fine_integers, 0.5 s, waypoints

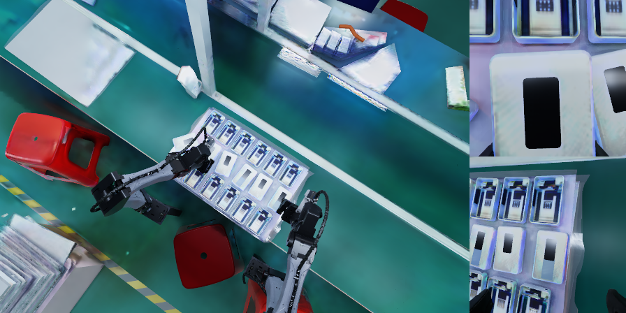R 286 -235 180, 50 24 -83, 5 -97 -25, 92. L 304 172 50, 48 -13 -87, -12 -99 8, 68. Camera 113 -71 1317, 20 11 -97, 49 -87 0
28627,-23482,17960,-27840,323,-7570,9204,30426,17218,5048,29363,-1446,7582,6785

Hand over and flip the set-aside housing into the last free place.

26380,-26123,17241,-30187,274,-7067,9292,31219,17497,2945,30201,-1812,6923,6145
